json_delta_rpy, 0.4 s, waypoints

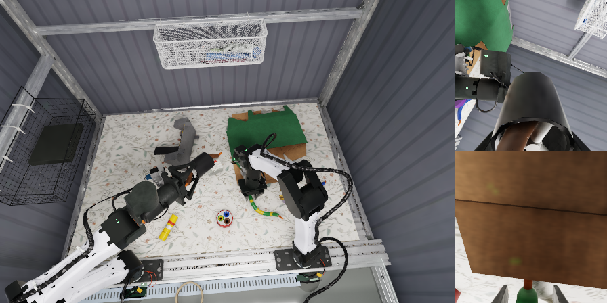R 240 -143 20, -31 4 -95, 16 -98 -9, 36. L 237 53 300, 70 -68 -21, 35 7 94, 57. Camera -87 -37 962, 51 -2 -86, -7 -100 -1

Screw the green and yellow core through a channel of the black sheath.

{"right": {"position": {"x": 1.9, "y": 0.9, "z": 2.1}, "rotation": {"roll": 0.5, "pitch": 0.0, "yaw": 0.0}, "grip": 0.00}, "left": {"position": {"x": 0.0, "y": 0.0, "z": 0.1}, "grip": 0.18}}
